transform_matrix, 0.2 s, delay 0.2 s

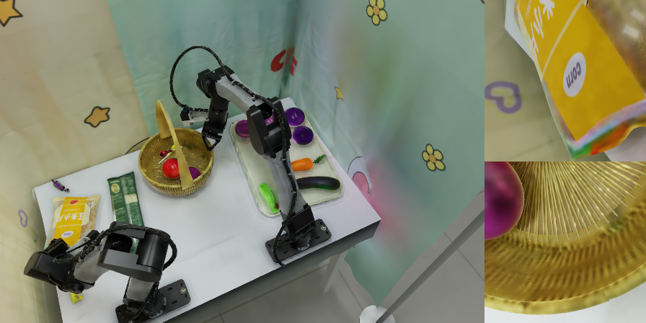R 393 -115 124, -10 27 -96, 81 -54 -24, 77. L 238 418 81, 82 16 -55, -50 -26 -83, 60. Camera -417 143 1164, 54 -24 -81, -42 -91 -1
right matrix: 0.578 0.810 -0.103 0.393 0.799 -0.535 0.275 -0.115 0.167 -0.241 -0.956 0.124; gripper: 0.077
left matrix: 0.273 -0.499 0.822 0.238 -0.952 -0.263 0.157 0.418 0.138 -0.826 -0.547 0.081; gripper: 0.060

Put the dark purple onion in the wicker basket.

right matrix: 0.571 0.821 0.022 0.422 0.803 -0.564 0.195 -0.186 0.172 -0.094 -0.981 0.139; gripper: 0.076
left matrix: 0.271 -0.499 0.823 0.238 -0.953 -0.262 0.155 0.418 0.139 -0.826 -0.546 0.081
